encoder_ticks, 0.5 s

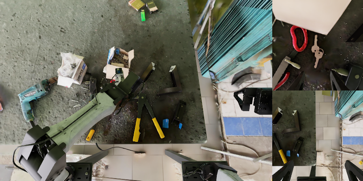R joints -14 77 98 -84 -6 -12, 276 -360 309, 46 0 -89, -1 -100 0, 95. L joints -40 114 84 -45 -15 -46, 355 65 63, 35 4 -94, 12 -99 0, 47. Camera 157 3 751, 29 0 -96, -1 -100 0
1893,2924,3161,1095,1981,1913,95,1590,3345,3000,1534,1881,1527,47

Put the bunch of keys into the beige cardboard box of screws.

1893,2924,3161,1095,1981,1913,95,1611,3380,3034,1536,1894,1552,45
